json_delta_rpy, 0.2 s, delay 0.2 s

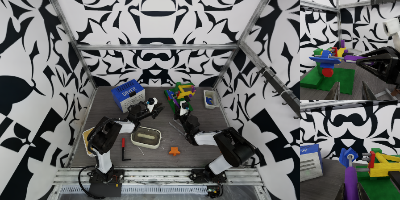R 392 -135 199, 96 28 3, 28 -96 0, 20. L 375 -29 212, 44 -90 6, -90 -44 0, 34. Camera -115 53 894, 62 -1 -78, 0 -100 0

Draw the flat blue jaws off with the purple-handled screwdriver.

{"right": {"position": {"x": 0.1, "y": -0.3, "z": 0.1}, "grip": 0.00}, "left": {"grip": 0.36}}
